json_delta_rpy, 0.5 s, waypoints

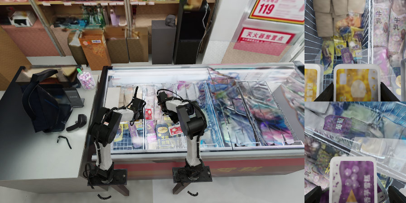R 380 -188 18, 26 -45 -85, -90 -44 -5, 93. L 396 88 3, 52 2 -85, 4 -100 0, 60. Camera -182 -7 991, 57 -2 -82, -3 -100 0

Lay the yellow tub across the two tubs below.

{"right": {"position": {"x": 1.3, "y": 0.3, "z": 0.0}, "rotation": {"roll": 0.0, "pitch": -0.1, "yaw": 0.0}, "grip": 0.69}, "left": {"position": {"x": 1.4, "y": -1.0, "z": 1.1}, "rotation": {"roll": 0.0, "pitch": -0.5, "yaw": -0.4}, "grip": 0.75}}
